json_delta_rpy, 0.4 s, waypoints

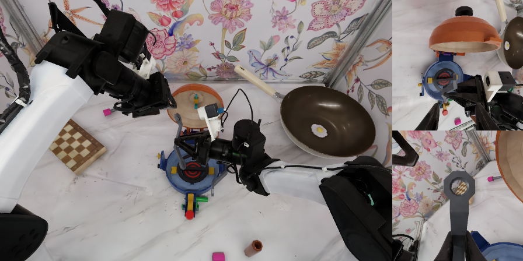R 348 41 170, 30 95 -10, 73 -30 -62, 16. L 372 77 281, 32 -44 -84, 0 -89 46, 45. Camera 8 8 696, 58 -1 -81, 0 -100 1

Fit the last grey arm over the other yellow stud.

{"right": {"position": {"x": 8.0, "y": 9.5, "z": 15.1}, "rotation": {"roll": 2.5, "pitch": -3.2, "yaw": -1.1}, "grip": 0.00}, "left": {"position": {"x": -0.4, "y": 0.4, "z": -0.9}, "rotation": {"roll": -0.2, "pitch": 0.1, "yaw": 0.2}, "grip": 0.48}}
